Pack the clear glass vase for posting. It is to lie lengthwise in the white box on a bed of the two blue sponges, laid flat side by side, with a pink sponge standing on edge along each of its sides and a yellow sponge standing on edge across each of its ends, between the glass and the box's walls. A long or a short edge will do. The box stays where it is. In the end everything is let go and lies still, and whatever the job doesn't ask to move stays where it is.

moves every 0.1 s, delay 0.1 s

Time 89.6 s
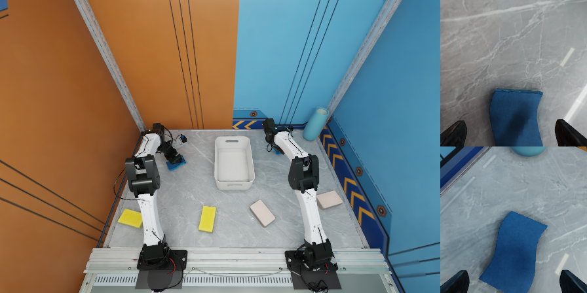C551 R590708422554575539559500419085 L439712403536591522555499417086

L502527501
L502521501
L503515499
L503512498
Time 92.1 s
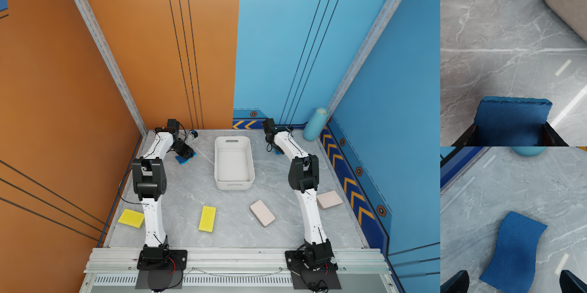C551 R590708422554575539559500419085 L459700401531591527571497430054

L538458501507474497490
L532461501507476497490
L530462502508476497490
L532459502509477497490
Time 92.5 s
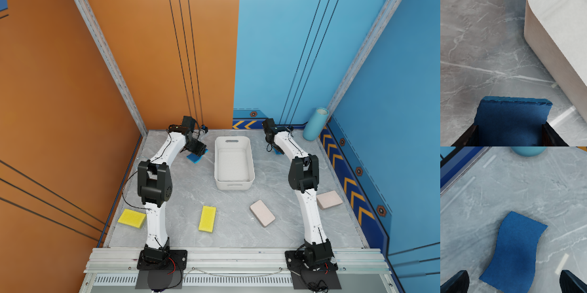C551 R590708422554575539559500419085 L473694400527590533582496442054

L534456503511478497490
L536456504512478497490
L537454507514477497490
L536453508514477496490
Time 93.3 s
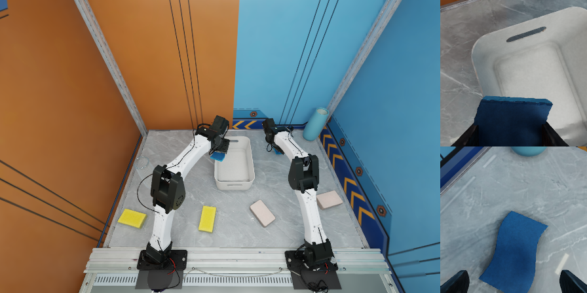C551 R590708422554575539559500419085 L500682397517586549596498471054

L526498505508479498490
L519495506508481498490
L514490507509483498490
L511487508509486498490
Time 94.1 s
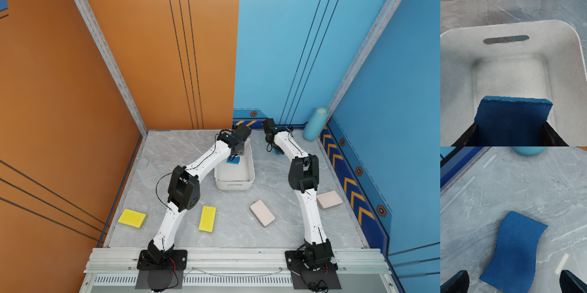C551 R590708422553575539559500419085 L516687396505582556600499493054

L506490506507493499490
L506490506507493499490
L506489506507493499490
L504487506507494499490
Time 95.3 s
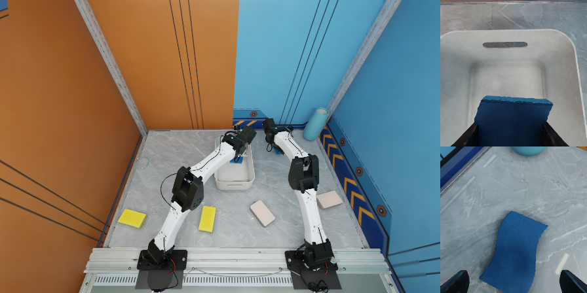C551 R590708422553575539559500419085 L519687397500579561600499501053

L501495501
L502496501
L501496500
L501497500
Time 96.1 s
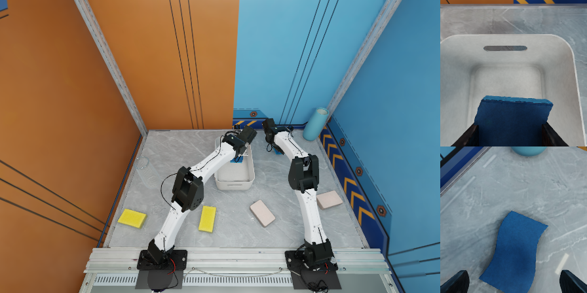C551 R590708422553575539559500419085 L519686398500578563600498502053

L499498499
L500498499
L500498499
L500498499
L499498499
L500498499
hold
L500498499
R503506501 L501504498499500499490
R505511502 L503510497499499498490
R509521505 L506524497496499495490
R511527509 L509537497494499492490
R514529512 L511545499492500490490
R516530512 L511547501491500488490
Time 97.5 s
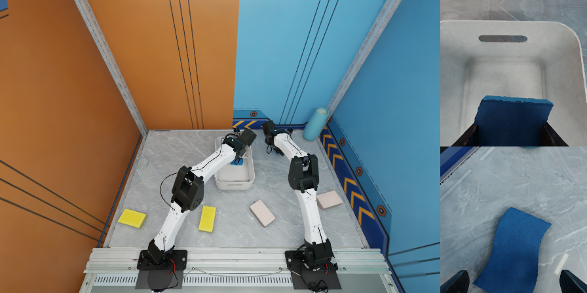C551 R590712422553575539559500419085 L520691397501580560600496503053

R513522510 L511545503491500488490
R509514508 L510548504491500488490
R505506507 L506551505491500490490
R503504505 L504555504490500492490
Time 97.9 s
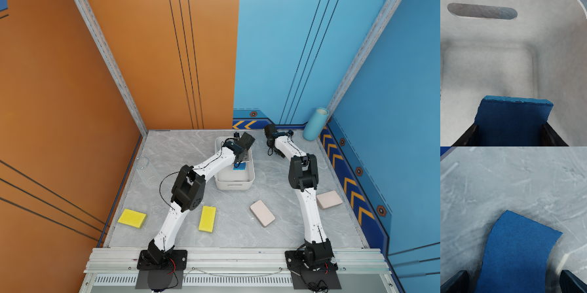C551 R594720424553575539559500419085 L524700395512583554599485502053

R503504503 L504553504490500493490
R504504502 L504551503491500495490
R504504502 L502545502492500496490
R503504501 L499540501493500498490
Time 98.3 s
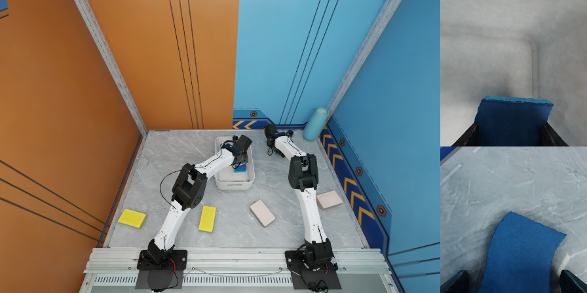C551 R594720425553575540559501419085 L525707395518585550598478502053

R503504500 L498534501494499499490
R501502500 L496531502495499500490
R500501500500499500460 L495531502495499501490
R500501500500499500460 L494532502495499501490
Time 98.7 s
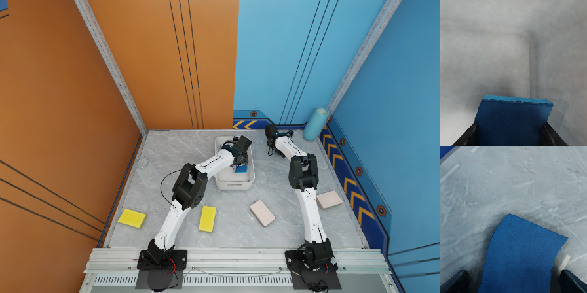C551 R595721425553575540559501419076 L527709395521585548597475502053

R500501499500499500469 L494532501495499502490
R499501498500500501480 L494532501495499502490
R499501498500500501481 L494529500495499502490
R498501497499500502481 L496519499497499501490
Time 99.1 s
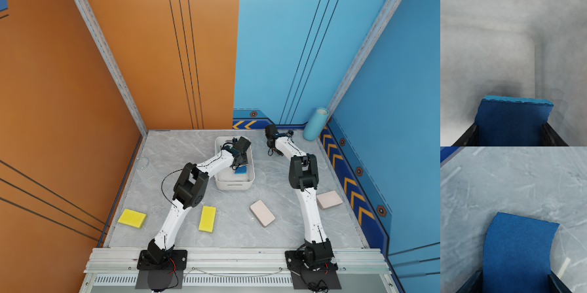C551 R595721426554574541560500420056 L526714396520587546597476503053

R498501497 L499505500499499500515
R498501497 L501497501501500500515
R498501497 L499492500500500500512
R498501497 L496489498
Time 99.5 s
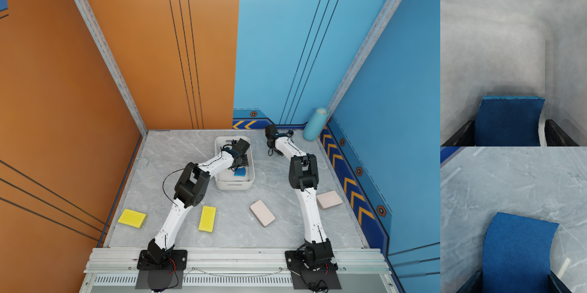C551 R595721426554573541560500420055 L525718396520587545597475504066

R498501497 L493474498502499504500
R498501497 L491459498504499506500
R498501497 L491455499505499506500
R498501497 L493441502510499507500
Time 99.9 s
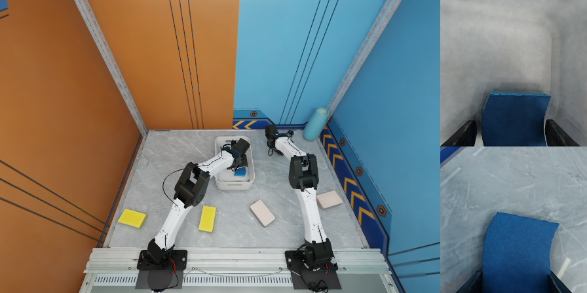C551 R595721426554573541560500420055 L524718395518588544597478505067

R498501497 L494430503514499509500
R498501497 L494422503517499511500
R496498496 L494418501517502512500
R495495495 L492419497515504513500
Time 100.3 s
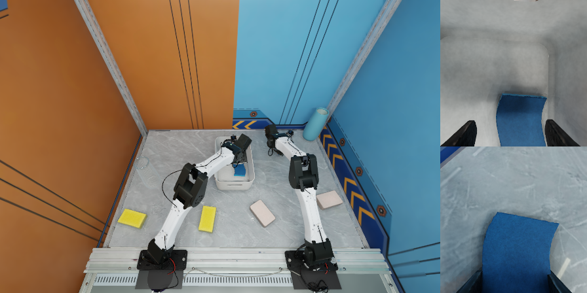C551 R595721426554573541560500420055 L521706397508586551599487506067

R495493495 L490429496512505512500
R489481491499498502490 L480436492506510514500
R483470487499497502490 L473442488500515515500
R476458483499491503490 L464447483495518517500
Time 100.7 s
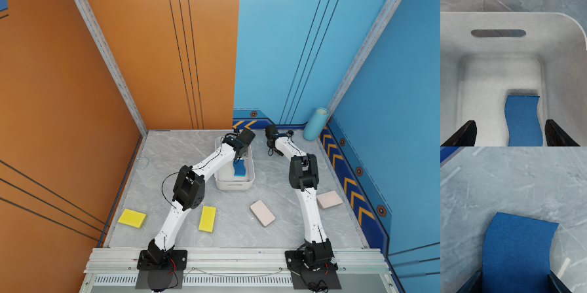C551 R595721425554574540560500420055 L520693397503583556600497499067

R472447483501485504490 L458449481493520517500
R474448490504486503490 L465459483494516513500
R470441497508483503490 L466465481494515512500
R467440501510481504490 L468470479493516512500
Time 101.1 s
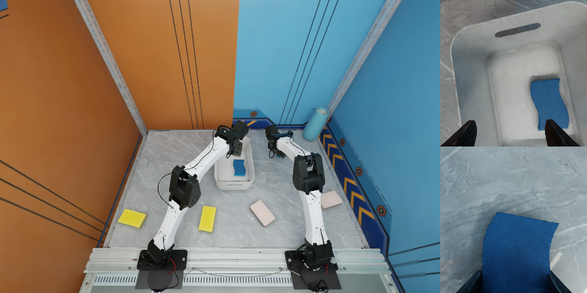C551 R591716417548578540567497426055 L510685394498587549598511484067

R469447498508481503490 L471472480494515511500
R465444498508480503490 L468472481494515511528
R462442498509480504490 L466472482494515512528
R462444495508480504490 L467473481494514512515
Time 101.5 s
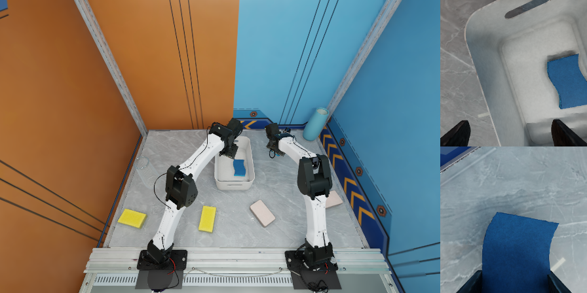C551 R584707414537579548579500439055 L501684391494591541593520470086

R459443493508480504490 L466476481494514512500
R458444492509479503490 L466477481494514512500
R458446491509480503490 L465478481494514512500
R456448490508479503490 L464482480493514514500
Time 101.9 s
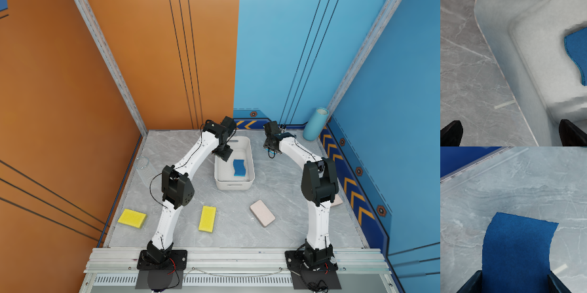C551 R574698411525580555589503454055 L492682387488593535586527457094

R454449490508479503490 L463487480492514515500
R454451489508480503490 L464489480492513515500
R453454486508480503490 L463490481492513516500
R452457485508479503490 L463489482493513516500
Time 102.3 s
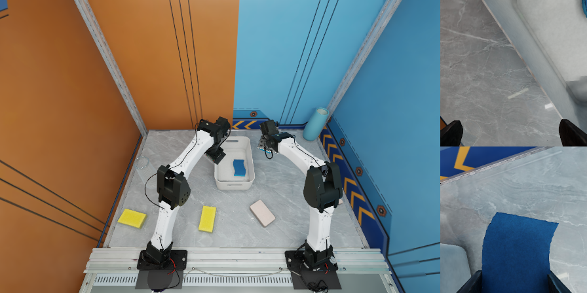C551 R562691407512579560596506472055 L483683384481594528577532445094

R453459484507480503490 L464488482493513516500
R451461485508480503490 L464488483493513516500
R450463485509480503490 L464488484493512516500
R449465484509480503490 L465489484493512516500
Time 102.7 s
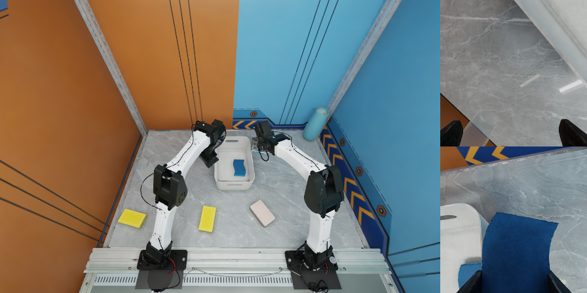C551 R549687402500579561599508491055 L475685380472593522566535434094

R449468485509480504490 L465490484492512517500
R448470487510480505490 L466490484492512517500
R448472488511481505490 L466490485492512517500
R448476488511481505490 L466490484491511517500
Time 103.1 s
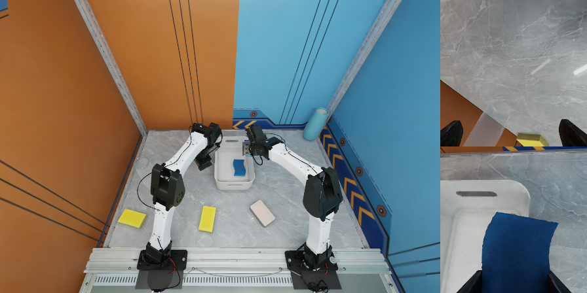C551 R535687397488579560599508510055 L467688378462591517554537424094

R447477488511481506490 L466490485491511517500
R449480490511482507490 L467489486491511517500
R455482492510484507490 L464491484489512519500
R459483495510486507490 L461491484488514521500
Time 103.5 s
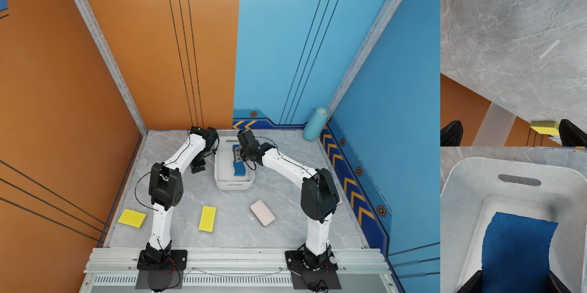C551 R522690391476578558596509527055 L459691375451586512541535416094

R470481499509491506490 L458492483486515523500
R479480502508494505490 L458491485486515523500
R485480503507497504490 L459490487486515524500
R488482503506497504490 L461490488486515524500
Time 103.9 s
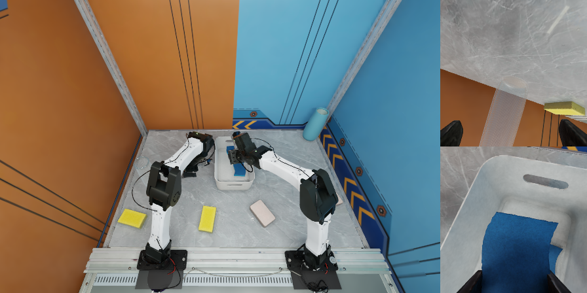C551 R516690390470576558593511535055 L448695371437577506524528407094

R489482503506498504490 L462488489486515524500
R489482503506498504490 L464487490487514522500
R490484502505498503490 L471483493491512518500
R492486502504499503490 L475482494492510516500
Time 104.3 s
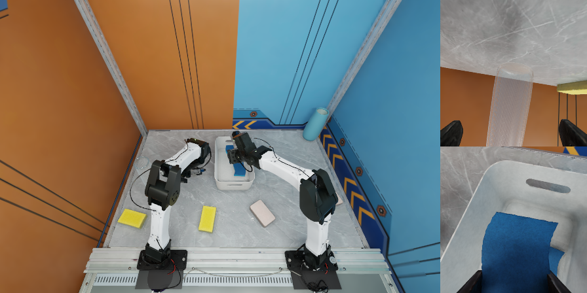C551 R514689390468574559593511536055 L438698368424565504509516402094

R496488502503499502490 L479481495493509515500
R499489502503500502490 L480482495493509514500
R500490502 L482483494493508513500
R500491501 L484483494494507512500
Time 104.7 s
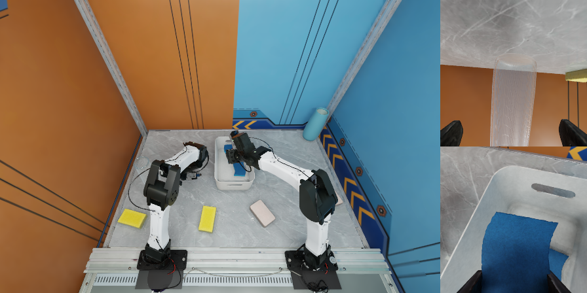C551 R513688390467572560592511537055 L433698366418557505500510400094

R501492500 L488481496496505509500
R501492500 L488482496496505509500
R501493500 L487482495496505509500
R501496500 L485483493495505510500
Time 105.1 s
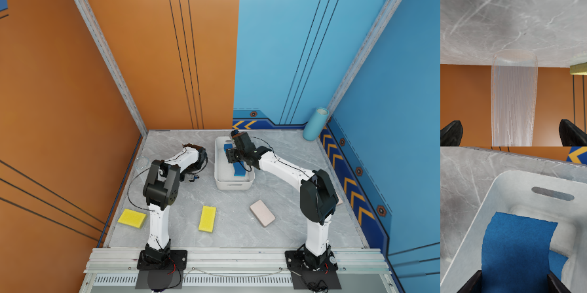C551 R513686391466571561592512537055 L431699366416553506496506400094

L488483494496504509500
L491481496497504507500
L494481497498503506500
L495482497498503505500
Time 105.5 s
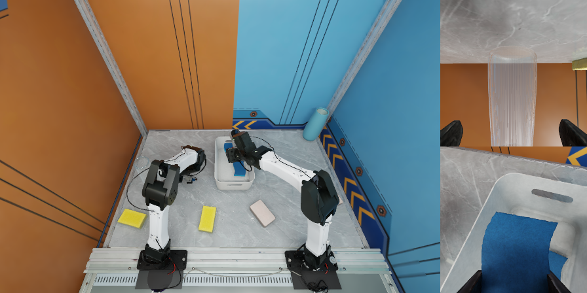C551 R513685390466571562592512538055 L428699366414550506494503400094

L495482496498502505500
L495482496499502505500
L495484496498502504500
L496488496498502503500
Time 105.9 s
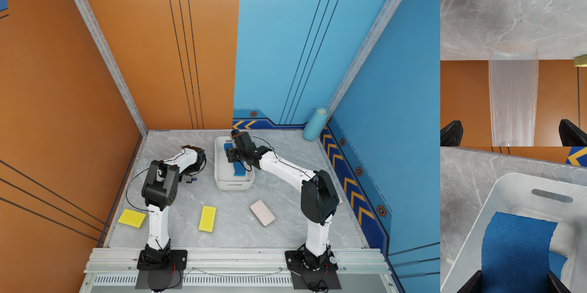C551 R513685390466571562592512538055 L428697366413548508493503400094

L498494496498501502500
L499499497
L500502499
L500503500
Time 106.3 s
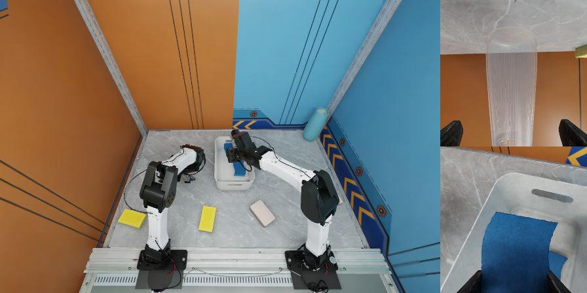C551 R513685390466571562592512538054 L427694365412547508491502400094

L501503500
L501503500
L500503500
L501503500
L501502501
L501502501
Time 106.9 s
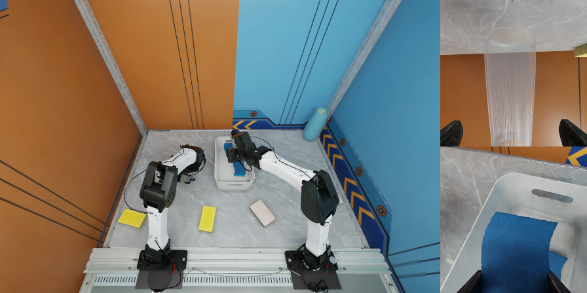C551 R513685390466571562592512538054 L427694364412546508491501400094

L501502501
L501502501
L501502501
L501502501
L501502501
L501502501
L501502501
R499504501499503500490 L496503502
R499506502499506500490 L491505502500500501500
R496512504498513500490 L481507503
R493521505497518500490 L471507503499500503500
R491536504496517500490 L467504505500501504500
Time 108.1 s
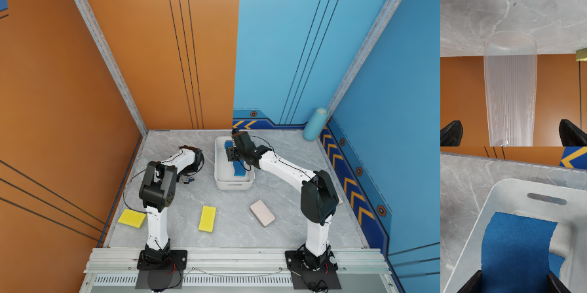C551 R513684391468570564594512533054 L425696365412547508492502400094

R494550502495514499490 L467499507502502505500
R498558501496510499490 L471494509503503505500
R499559502498507499490 L473490510505503505500
R498561500498504499490 L475488510505503504500
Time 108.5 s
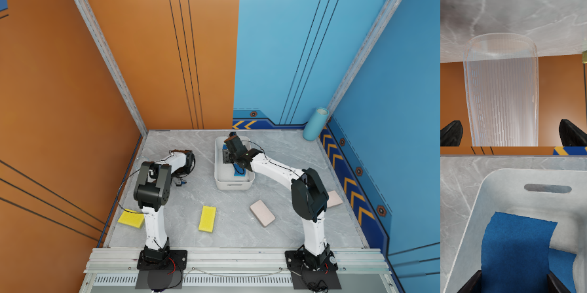C551 R510691392476571566597513521054 L415701364411545504494497400094

R495559500 L477489509505502504500
R494553499 L482488508504502504500
R494549499 L486488508504502504500
R495543498 L492488506504502503500
